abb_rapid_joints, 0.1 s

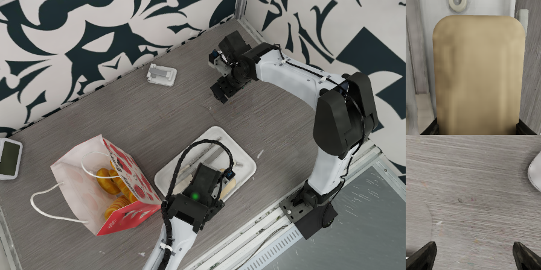R joints 1 114 87 -45 -4 -8, 448 -287 72, 30 6 -95, 17 -99 -1, 91. L joints -59 104 69 -40 7 21, 181 -32 54, 3 -28 -96, -99 -16 1, 61. Camera 157 0 756, 27 -17 -95, -55 -83 0
T_ROB_R: MoveAbsJ [0.9,113.7,86.9,-45.0,-3.9,-8.0], vmax, fine, tool0;
T_ROB_R: g_MoveTo 91.3;
T_ROB_L: MoveAbsJ [-58.7,104.0,69.3,-40.2,6.6,21.3], vmax, fine, tool0;
T_ROB_L: g_MoveTo 61.4;

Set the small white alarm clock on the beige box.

T_ROB_R: MoveAbsJ [-2.1,118.3,95.0,-46.9,0.7,3.8], vmax, fine, tool0;
T_ROB_R: g_MoveTo 92.0;
T_ROB_L: MoveAbsJ [-58.2,105.5,66.4,-33.4,7.5,22.5], vmax, fine, tool0;
T_ROB_L: g_MoveTo 56.1;
